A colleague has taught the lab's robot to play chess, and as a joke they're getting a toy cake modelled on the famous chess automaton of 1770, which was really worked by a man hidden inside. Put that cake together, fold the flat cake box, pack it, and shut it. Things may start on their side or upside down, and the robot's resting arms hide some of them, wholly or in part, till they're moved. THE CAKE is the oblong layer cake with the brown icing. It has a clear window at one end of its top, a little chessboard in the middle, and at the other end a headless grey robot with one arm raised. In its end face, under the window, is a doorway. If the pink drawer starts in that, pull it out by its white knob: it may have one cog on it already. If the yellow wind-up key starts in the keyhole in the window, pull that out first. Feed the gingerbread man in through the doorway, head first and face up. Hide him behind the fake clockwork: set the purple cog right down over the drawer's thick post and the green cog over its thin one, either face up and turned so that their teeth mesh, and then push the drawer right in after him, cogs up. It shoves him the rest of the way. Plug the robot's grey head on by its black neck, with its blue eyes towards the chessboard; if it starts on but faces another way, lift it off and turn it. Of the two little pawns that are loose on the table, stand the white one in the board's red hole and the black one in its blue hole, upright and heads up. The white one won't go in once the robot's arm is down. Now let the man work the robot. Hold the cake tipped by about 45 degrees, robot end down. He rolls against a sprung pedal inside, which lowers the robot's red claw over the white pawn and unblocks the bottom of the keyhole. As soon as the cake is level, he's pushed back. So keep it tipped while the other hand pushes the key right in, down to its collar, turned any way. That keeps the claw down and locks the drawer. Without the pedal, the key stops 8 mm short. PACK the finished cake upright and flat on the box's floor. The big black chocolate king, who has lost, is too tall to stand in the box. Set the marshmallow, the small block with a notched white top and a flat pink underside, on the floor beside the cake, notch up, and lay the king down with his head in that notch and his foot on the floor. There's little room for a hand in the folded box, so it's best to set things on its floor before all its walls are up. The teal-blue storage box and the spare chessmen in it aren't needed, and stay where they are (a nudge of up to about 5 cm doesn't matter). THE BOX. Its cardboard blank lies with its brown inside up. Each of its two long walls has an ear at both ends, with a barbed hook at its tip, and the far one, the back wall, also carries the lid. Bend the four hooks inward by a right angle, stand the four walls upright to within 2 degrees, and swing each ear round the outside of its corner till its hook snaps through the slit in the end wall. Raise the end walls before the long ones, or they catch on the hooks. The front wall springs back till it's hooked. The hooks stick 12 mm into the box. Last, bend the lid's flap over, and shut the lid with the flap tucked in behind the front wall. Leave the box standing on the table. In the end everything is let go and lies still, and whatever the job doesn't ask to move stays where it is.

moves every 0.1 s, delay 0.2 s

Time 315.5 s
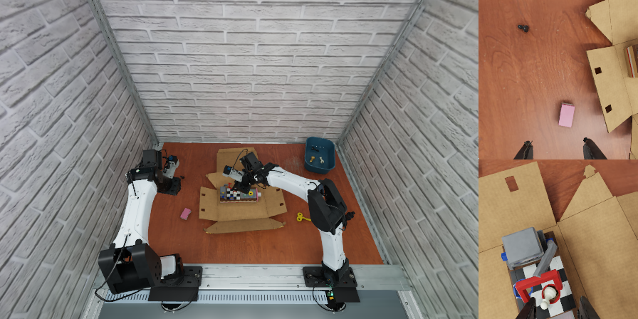C551 R496702371445581520527494596036 L434678354506591541598501482038

R504524488494469492506
R505523488494469492500
R506522488494469492500
R507525486493474492500
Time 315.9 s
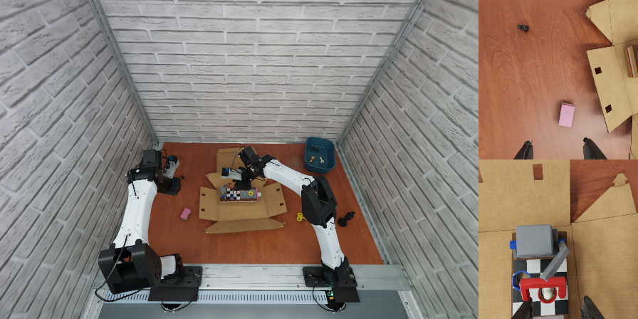C551 R496703371446584506499493600041 L434678354506591541598501482038

R508527485493480493500
R508530484492487494500
R506530487493492495500
R503529492494495497500
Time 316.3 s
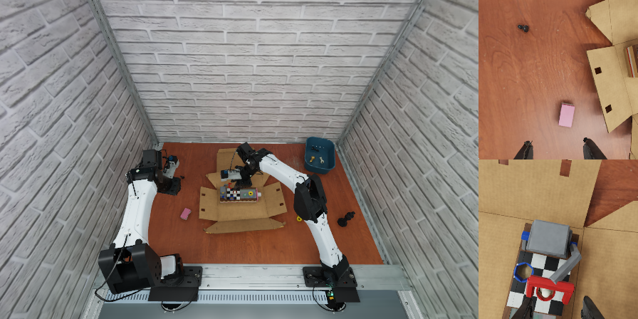C551 R496704371449586494476493597041 L434678354506591541598501482038

R501530494494497497500
R501529494494498497500
R502529494494498497500
R502527495494498497500
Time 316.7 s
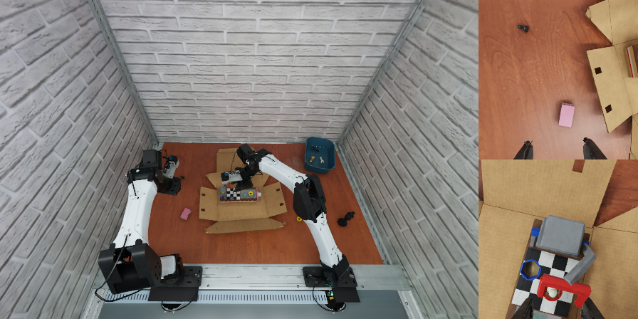C551 R496705370450586492472494596041 L434678354506591541598501482038

R502526494494498497500
R502526494494498497500
R502526494494499497500
R502526494494499497500
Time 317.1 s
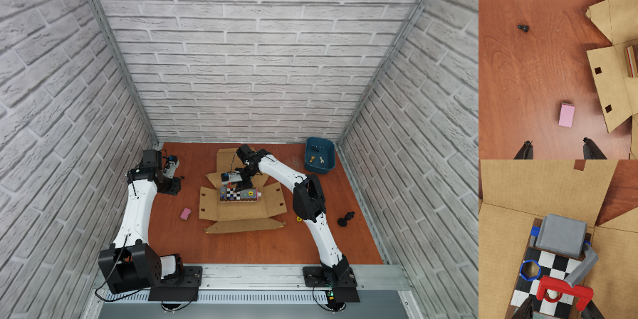C551 R496706370451587491472494596041 L434678354506591541598501482038

R502525495494499497500
R502525495494499497500
R502525495494499497500
R502525494494499497500
R502525494494499497500
R502525495494499497500
R502525495494499497500
R502525495494499497500
R502525495494499497500
R502525495494499497500
R502522495495499497500
R502513496497499499500
R501503497
R500499498
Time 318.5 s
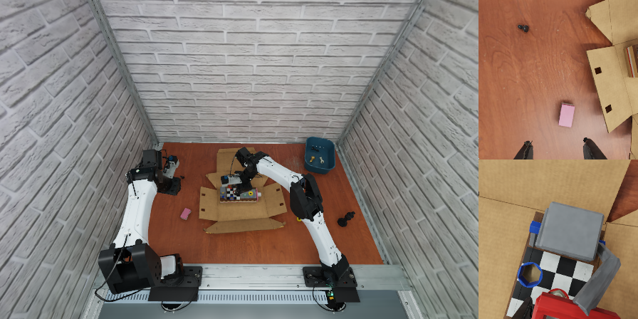C551 R497712369453587487471498596041 L434678354506591541598501482038

R500497499
R500497500
R500497500
R500497500
R503489501 L497508509497493499500
R507481502 L494516519495486497500
R510473502 L490524529492480496500
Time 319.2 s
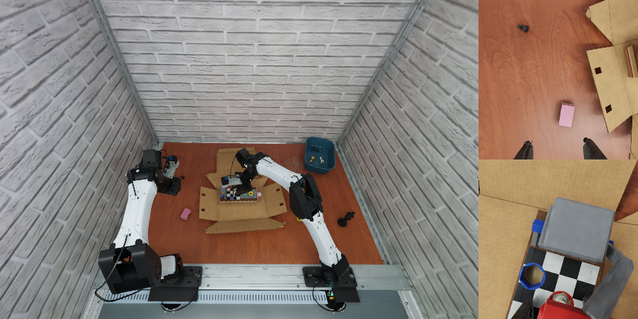C551 R497713368453587486471500596041 L434678354506591541599501483038

R511466504 L488524536492476496500
R518463501501506501500 L488520540494474497500
R525463498501511500500 L488518540494473497500
R535464494501518500500 L488518539494473497496
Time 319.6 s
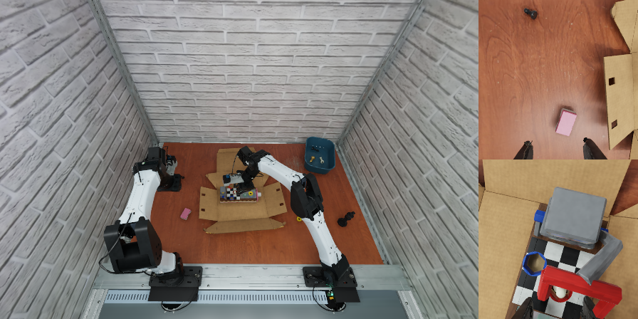C551 R499710369454587486471501596041 L432687360504595531600496501038

R540463496502524500500 L488520537493472497500
R528469502504520501500 L492514526495480498500
R527472506505521501500 L493515524494480498500
R530476506505524500500 L493517525493479498500
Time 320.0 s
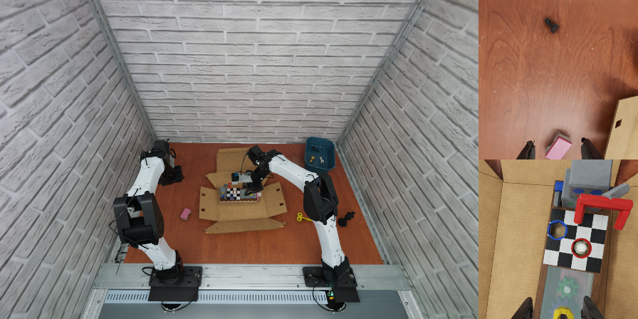C551 R511704365454588489486505599041 L429694372501597523596493526035

R527482502504520499500 L494514521494483499500
R529476504505522499500 L494520519492481498495
R532473506506524500500 L493521518490479497495
R527479504505520500500 L494515517492483498495
